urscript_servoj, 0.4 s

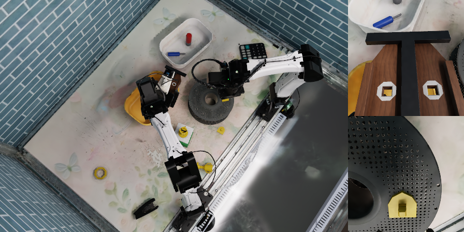R joints 40 82 62 -71 1 80, 178 -157 114, 0 -1 -100, -64 -77 1, 36. L joints -28 111 91 -34 32 39, 387 -11 163, 18 -70 -69, -98 -21 -4, 84. Camera 72 344 1417, 17 -21 -96, -79 -62 0
servoj([0.7041, 1.4248, 1.0853, -1.2378, 0.0170, 1.3984]) # right
rq_move(157) # right
servoj([-0.4954, 1.9385, 1.5853, -0.5960, 0.5540, 0.6842]) # left
rq_move(26) # left

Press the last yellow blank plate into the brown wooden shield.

servoj([0.9647, 1.4467, 1.1472, -1.2391, 0.1370, 1.4000]) # right
rq_move(156) # right
rq_move(139) # left
